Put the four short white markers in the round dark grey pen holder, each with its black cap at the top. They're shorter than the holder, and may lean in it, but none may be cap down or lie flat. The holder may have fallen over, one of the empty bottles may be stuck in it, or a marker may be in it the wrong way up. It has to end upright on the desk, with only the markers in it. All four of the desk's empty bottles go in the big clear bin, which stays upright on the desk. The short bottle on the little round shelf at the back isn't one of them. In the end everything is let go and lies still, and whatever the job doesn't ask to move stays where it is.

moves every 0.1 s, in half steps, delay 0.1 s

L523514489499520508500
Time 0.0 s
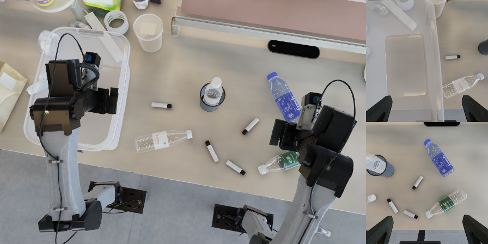C576 R575689291509587549598500482092 L441690317511587547598498482092

L544528478498542516500
L570540465499566524500
L581538459506582528500
L591544454505592524500
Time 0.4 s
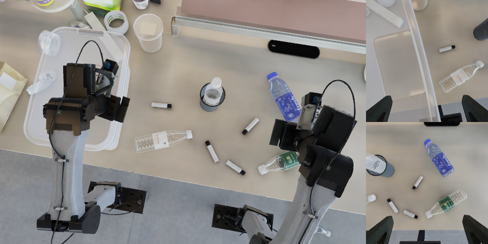C576 R575689291509587549598500482092 L450696313516590540592502460092

L593552452505596522500
L591576452496596519500
L588596450488594516500
L578614448481584512500
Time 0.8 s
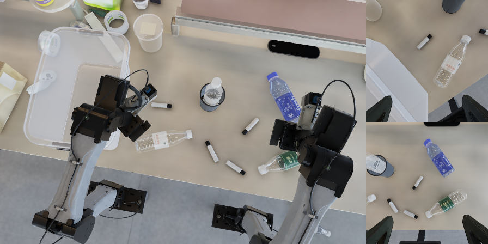C576 R575689291509587549598500482092 L466708305522594527561508421092

L570624449479576509500
L551632455479558507500
L538630463482544504500
L525612475488526502500
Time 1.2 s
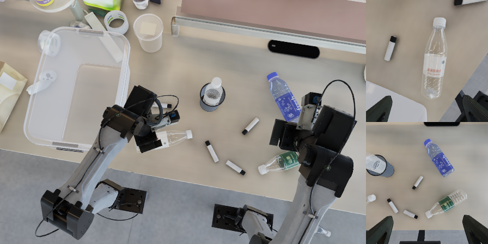C576 R575689291509587549598500482092 L476730297522597508529501404092

L518594484492512499500
L515560494498506496500
L514536498499504494500
L512514500501504494500
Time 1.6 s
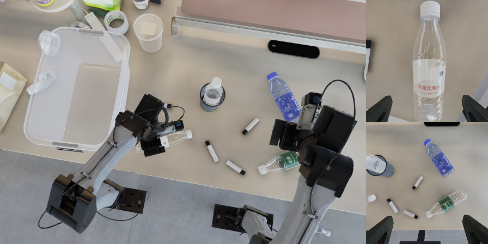C576 R575689291509587549598500482092 L477746295521598503523499403092

L512506498499504494500
L510502497499504494500
L510502497499504494500
L510502497497504494500
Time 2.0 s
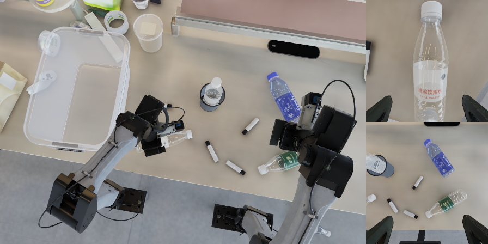C576 R575689291509587549598500482092 L478747296521598504523499403092

L510500497499504494500
L508500497
L506500497
hold
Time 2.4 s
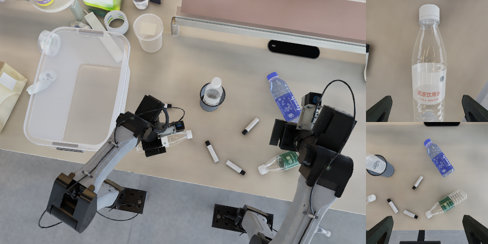C576 R575689291509587549598500482092 L479747295523597503522498402092

hold
hold
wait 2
L506532503500500502500
L515564504502500504500
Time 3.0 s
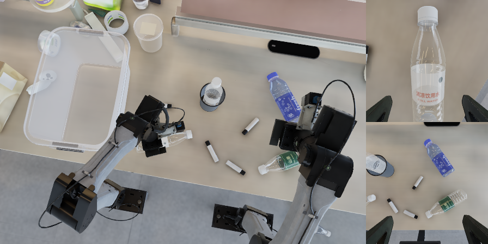C576 R575689291509587549598500482092 L479747296524597504521499402092

L508584497499500506500
L497586494495496509500
L492564499495494509500
L490546499497494508500
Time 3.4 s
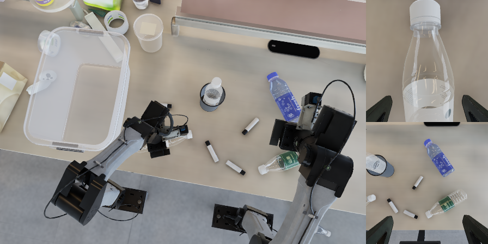C576 R575689291509587549598500482092 L482759296525597504518500402092

L490530501499494508500
L490522501499494508500
L490516503499494508460
L490510503501494506460
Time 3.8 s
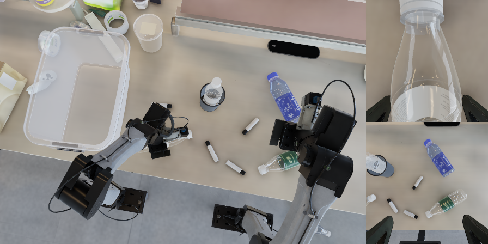C576 R575689291509587549598500482092 L482764296524597503518499402082

L490508503501494506479
L490508503501494506492
L490508501501494506493
L490508501501494506493
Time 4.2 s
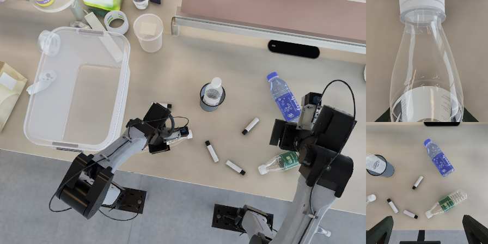C576 R575689291509587549598500482092 L483764296524597504519499402057

L493458509504496503490
L498410518508496499490
L503358526507486493504
L520320542512474482500
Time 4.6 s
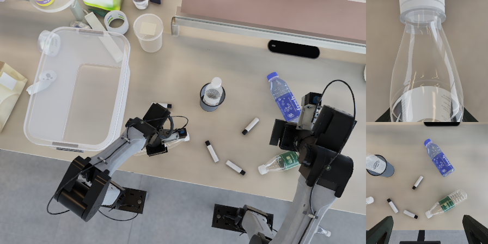C576 R575689291509587549598500482092 L480759293519598500521496402057

L520310542507454477500
L515312536501436476500
L507322537495420476500
L503326540491410477500
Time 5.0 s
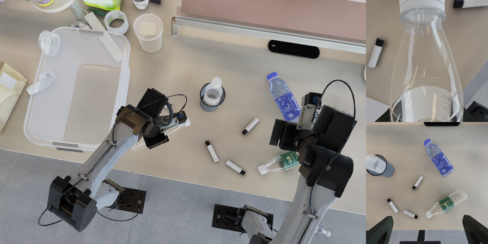C576 R575689291509587549598500482092 L481732297522597504541495409057

L480340545497410480500
L460358548502414486500
L431378545509426495500
L413388546516436500500
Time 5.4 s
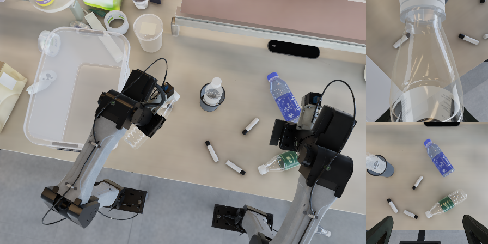C576 R575689291509587549598500482092 L476708303524596512575489435057

L393410546519448510500
L379426546522458517500
L363452550521464523500
L352468555520466528500
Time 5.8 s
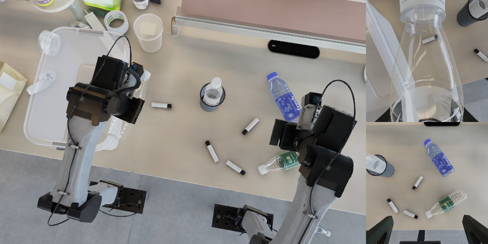C576 R575689291509587549598500482092 L459696310515595526591497459057

L359504548509470523500
L374532542500472518500
L405544528495476509500
L430548521495478505500
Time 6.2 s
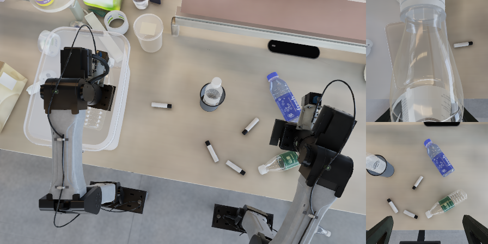C576 R575689291509587549598500482092 L438698318500595531598507479057

L459524513498486502500
L478506503500492502500
L488496500
L488494500
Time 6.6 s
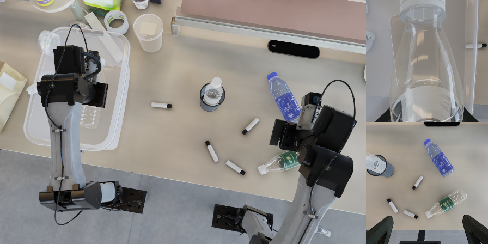C576 R575689291509587549598500482092 L432703320497596528599507485057

L488494500
L488494500
L490494501
L494494501
L496494501
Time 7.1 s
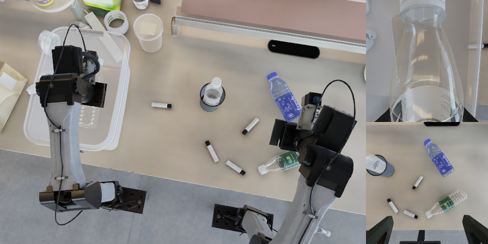C576 R575689291509587549598500482092 L431703320496596528599508486057

L498494500
L500494500
L500494502
L500494502
L500494502
L500494502
L500494500
L500494502
L500494502
L500496502
L500498500
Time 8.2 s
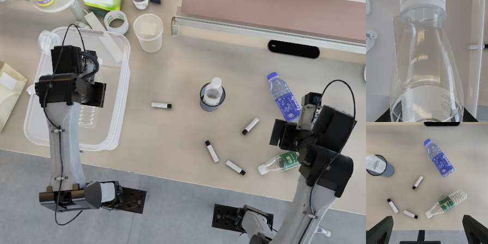C576 R575689291509587549598500482092 L430703320496596529599508487057

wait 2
L490528501499490494500
L480556505498480488500
L469604494492464483500
L466636488487454477500
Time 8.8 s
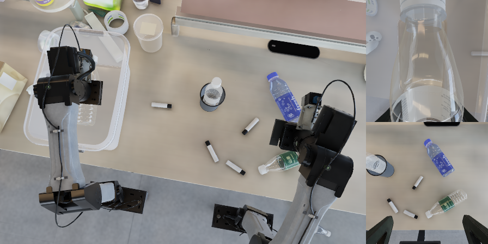C576 R575689291509587549598500482092 L427706323494594532600508494057

L467654480487450477500
L470658474487448479500
L479664464486452484500
L485666460484456488500
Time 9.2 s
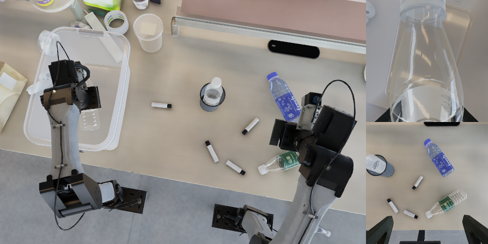C576 R575689291509587549598500482092 L418729323493595529598501520057

L495654458485466492500
L499642460485474492500
L503614463485484494500
L504592465485490496500
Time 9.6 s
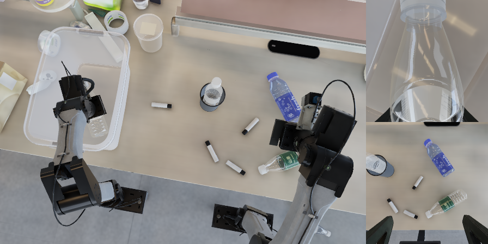C576 R575689291509587549598500482092 L416750321491596528593498535057

L506572469485494496500
L506564471486496498500
L506550471486498498500
L506542469488498498500
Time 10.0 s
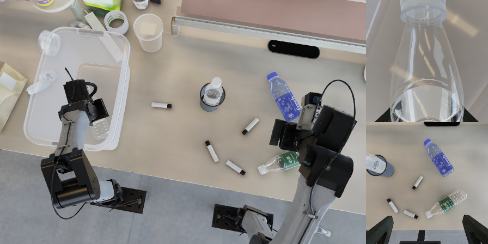C576 R575689291509587549598500482092 L416757321491596527592498538057

L508534471488500498500
L508532471488500498500
L507530473488498498500
L509530473488500498500
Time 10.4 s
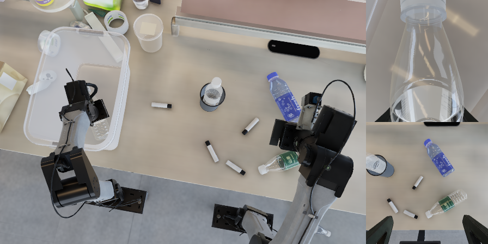C576 R575689291509587549598500482092 L416759320491596527592498538057

L507526477490500497500
L504516485494500499500
L503508492
L501502496
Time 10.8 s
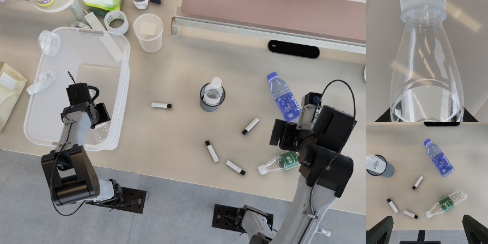C576 R575689291509587549598500482092 L417762317492597522592499539057

hold
hold
hold
R520502467502514502500 L502500500500500500517
R540504434506528503500 L500500500500500500517
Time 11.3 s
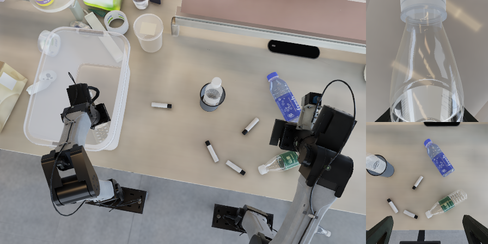C576 R575689291509587548598500481092 L417762317492597522592499539060

R564496399514548498500 L499458510504500501510
R573484382521558493500 L496418519508500503500
R582480372520570485500 L498372529518498498500
R586486368516576480500 L499342540528496496500
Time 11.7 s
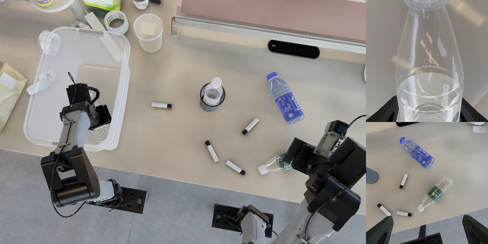C576 R587689273526584548588500452092 L418758314493598517592500539073

R577492375512574480500 L504322530535488491500
R571496382510572481500 L507314519540480485500
R556494406506556483500 L524306513548482484500
R543492424504544485500 L546304510552488483500
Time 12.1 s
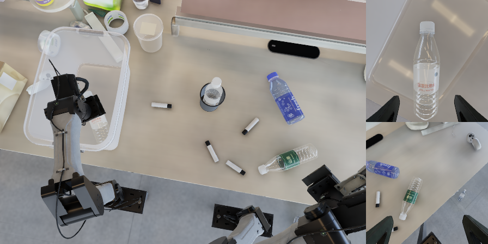C576 R601687252554576538560498420092 L418733316493596528589493545073

R525494456501526492500 L572320499551500485500
R511496478499512494500 L592336492547510486500
R505498491 L609370482537526489500
R503498494 L616392477531536494500
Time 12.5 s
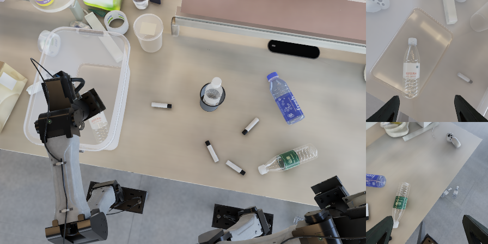C576 R604686245561573530548497412092 L428707314497587549589480541073

R503498494 L633422469522554499500
R503498496 L644438463515568504500
R501500496 L654464460505576505500
R501500496 L658482461501578506500
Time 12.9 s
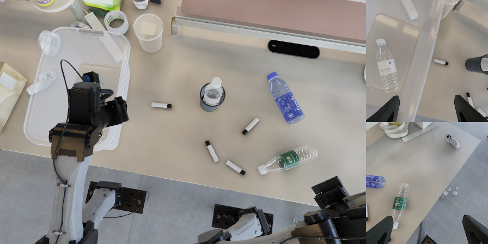C576 R605686245562572530547496412092 L452698309515584553597477509073

L661496463499578506500
L661504463499576508500
L658506457503574508500
L660504455505572505500
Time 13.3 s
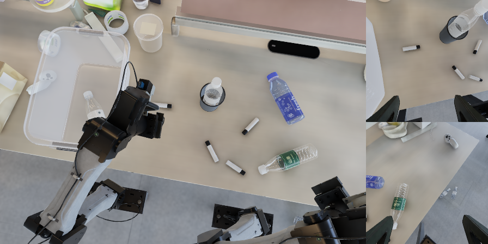C576 R605686244563572529547495412092 L480702301532587537592480467073

L657506451509566505500
L659508449510562503500
L656510446512558502500
L657510448514554500500
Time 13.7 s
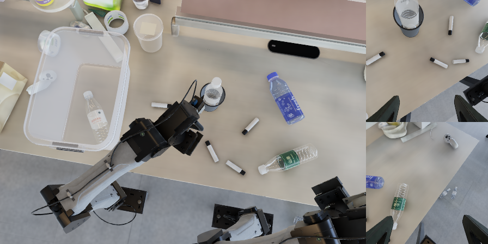C576 R605686244563572529547495412092 L507708291539589523575484435073

L656512446518548498500
L656514444520544495500
L654518444521540491500
L654520444523536489500
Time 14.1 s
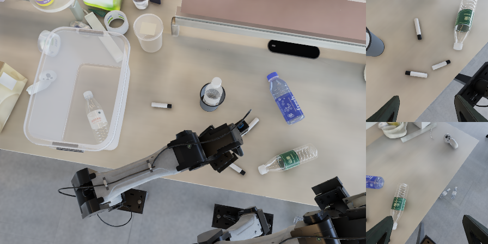C576 R605686244563572529547495412092 L534714280544588517554489417073

L648528447523532489500
L648534447523528487500
L625550466519520490500
L600564481517512492500
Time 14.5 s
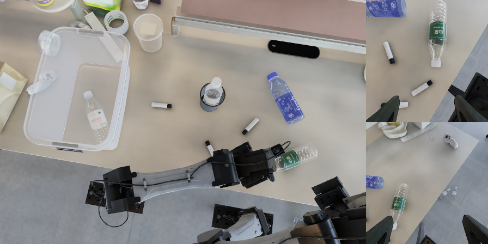C576 R605686244563572529547495412092 L559724270552584517539494408073

L564580498512506496500
L539590503508504501500
L516584502505504505500
L508574499503504506500
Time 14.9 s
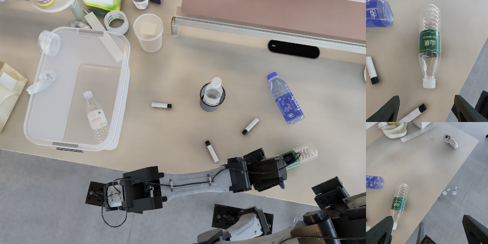C576 R605686244563572529547495412092 L570737269555581519537497407073

L506542497502504504500
L504518498
L506506497
L506506497
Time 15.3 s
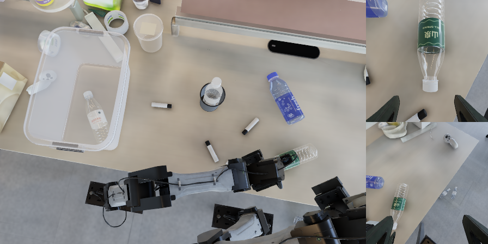C576 R605686244563572529547495412092 L570744270553582519537498407073

L506506497
L506506497
L504504498
L504502498
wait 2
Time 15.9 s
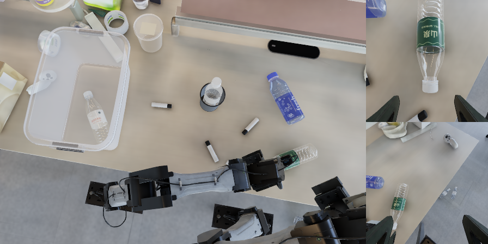C576 R605686244563572529547495412092 L570745269553583519536499407073

hold
L502496500
hold
L502496500
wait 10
L511532493498504498500
L522566483496508499500
L512594486495508505500
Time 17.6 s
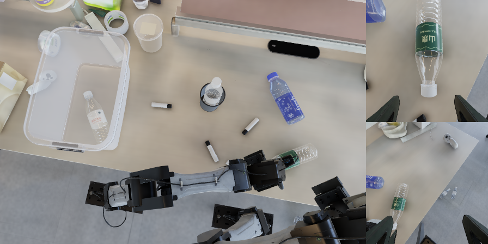C576 R605686244563572529547495412092 L573745269557580520535498406073

L496610488493506511500
L489590493493504511500
L489564495493504509500
L487544496495504507500
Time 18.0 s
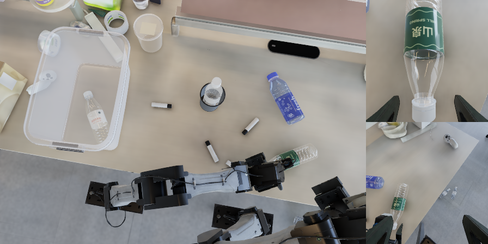C576 R605686244563572529547495412092 L576757269556581519534499406073

L487538496495504507500
L485534496495504507460
L483532496495504507460
L483530496495504507469
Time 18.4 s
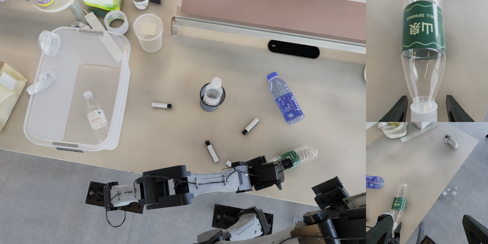C576 R605686244563572529547495412092 L577759269556580519534498406046

L483528494495504507481
L483528494495504507481
L483528494495504507481
L487468494494504503490
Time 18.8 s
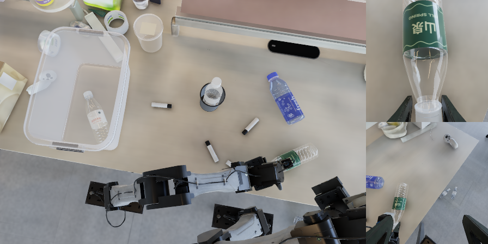C576 R605686244563572529547495412092 L577759269557580519533498406039

L491408493496502499490
L475366507491496495490
L471330526492488487490
L448320547490478481490
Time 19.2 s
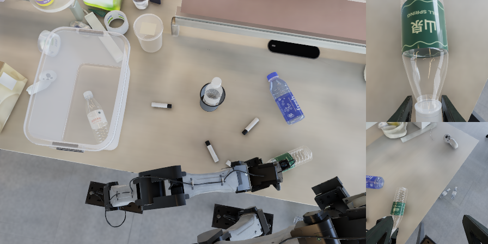C576 R605686244563572529547495412092 L570756267549586515532498405039

L427322562487470479490
L406334569485462478490
L390358569483460480490
L384378567481456480490
